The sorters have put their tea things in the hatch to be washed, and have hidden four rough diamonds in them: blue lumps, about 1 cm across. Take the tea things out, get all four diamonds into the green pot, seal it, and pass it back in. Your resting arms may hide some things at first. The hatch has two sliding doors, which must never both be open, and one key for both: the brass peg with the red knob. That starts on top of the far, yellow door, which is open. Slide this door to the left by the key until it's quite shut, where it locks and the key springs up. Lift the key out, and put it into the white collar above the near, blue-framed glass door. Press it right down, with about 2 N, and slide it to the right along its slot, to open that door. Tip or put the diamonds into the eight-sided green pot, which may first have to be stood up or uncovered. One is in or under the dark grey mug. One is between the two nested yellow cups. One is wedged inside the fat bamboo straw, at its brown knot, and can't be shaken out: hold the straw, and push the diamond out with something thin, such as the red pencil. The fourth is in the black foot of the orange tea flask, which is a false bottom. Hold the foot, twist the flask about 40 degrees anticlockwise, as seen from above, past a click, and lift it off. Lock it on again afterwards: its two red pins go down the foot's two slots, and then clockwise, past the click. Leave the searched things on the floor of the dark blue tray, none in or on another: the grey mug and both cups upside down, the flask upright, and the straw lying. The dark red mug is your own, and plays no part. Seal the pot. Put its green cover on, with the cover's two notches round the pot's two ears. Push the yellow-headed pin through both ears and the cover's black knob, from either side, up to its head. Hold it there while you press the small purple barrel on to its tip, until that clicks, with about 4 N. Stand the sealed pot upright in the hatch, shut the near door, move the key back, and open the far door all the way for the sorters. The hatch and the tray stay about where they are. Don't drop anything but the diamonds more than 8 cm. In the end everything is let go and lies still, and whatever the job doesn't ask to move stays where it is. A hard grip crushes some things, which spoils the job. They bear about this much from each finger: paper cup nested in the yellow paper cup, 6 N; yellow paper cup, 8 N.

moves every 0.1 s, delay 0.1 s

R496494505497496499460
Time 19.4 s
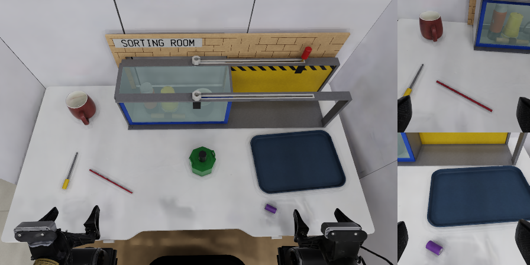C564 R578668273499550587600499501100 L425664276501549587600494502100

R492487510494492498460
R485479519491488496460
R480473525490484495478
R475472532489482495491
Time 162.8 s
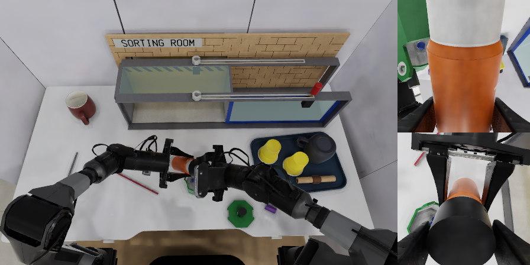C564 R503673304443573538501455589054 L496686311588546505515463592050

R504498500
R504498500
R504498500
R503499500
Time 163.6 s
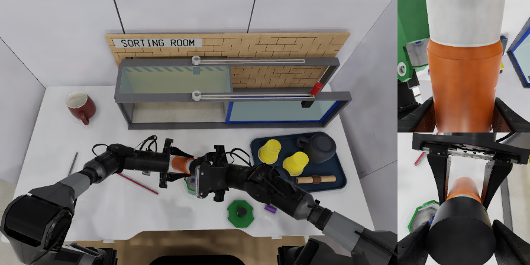C564 R504672304443573538502455589054 L496686311588547505514463592050

R501502500
R501502500
R501502500
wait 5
R497504502
R494507504
R491510506
R489512507
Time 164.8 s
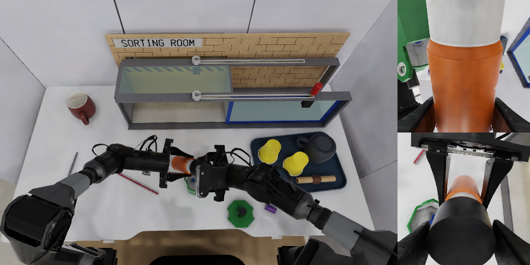C564 R504672304444573538502455589054 L496686311588547505514463592050

R491509505
R494505503
R496502501
R496502501
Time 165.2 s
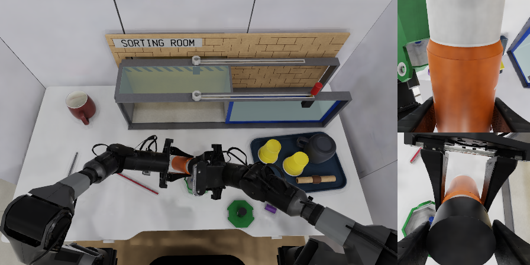C564 R502675306444573538502455589054 L496686311588547505514463592050

R496502500
R496502500
R497502500
R498501500
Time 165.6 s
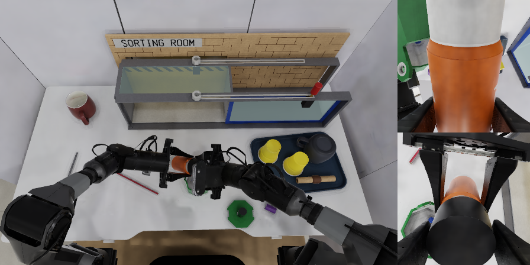C564 R502675306444573539502455589054 L496686311588547505514463592050

hold
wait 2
R499500501
R499501502
R496504504
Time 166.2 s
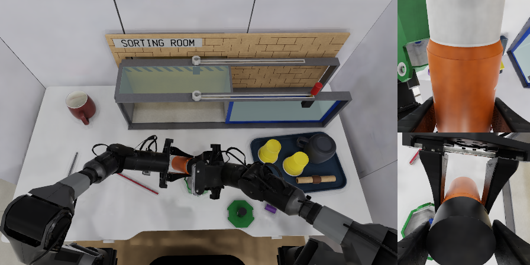C564 R501676306444573538502455589054 L496686311588547505514463592050

R493507506
R491509507
R490509507
R493505505
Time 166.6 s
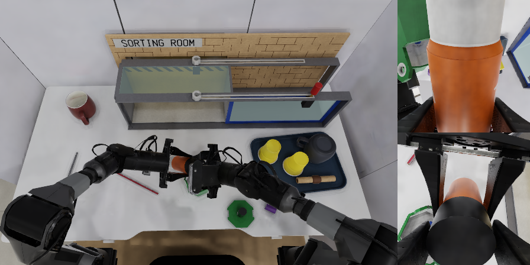C564 R499679307444573538502455589054 L496686311588547505514463592050

R497501503
R498500501 L502498498
L502498498
R498500500495505503490 L502498498
R498500500490511506490 L501498498
R499500500483519511490 L502498498
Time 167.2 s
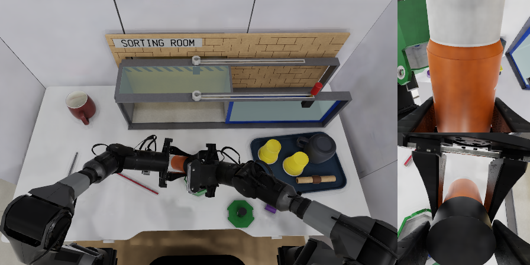C564 R498680308444573539504456590054 L496687311588547506514463592050

R499499500479524514490 L502498498
R499499499476527515490 L502499498
R500498498475528515490 L502499498
R500498498479524513490 L501499499
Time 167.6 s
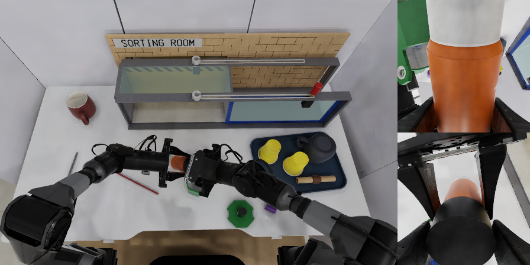C564 R498680308443573538532477592054 L496687311588547506514463592050

R500497498482520511490 L501499499
R501497498487514508490 L501498499
R501497498490510506490 L501499499
R501497498494506504490
